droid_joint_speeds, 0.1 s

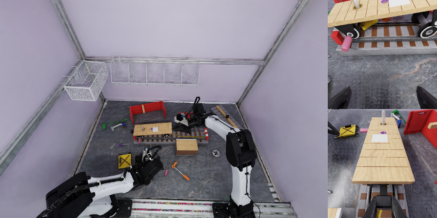R joints 18 124 94 -35 -55 -61, 416 -21 111, -2 85 -52, 100 2 1, 20. L joints -56 76 24 1 -44 -39, 254 137 72, 83 1 -56, 1 -100 -1, 89. Camera -51 50 859, 64 1 -77, 3 -100 1

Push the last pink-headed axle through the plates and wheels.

[0.00, -0.01, -0.02, 0.03, 0.00, 0.00, 1.00, 0.00, 0.00, 0.00, 0.00, 0.00, 0.00, 0.02]
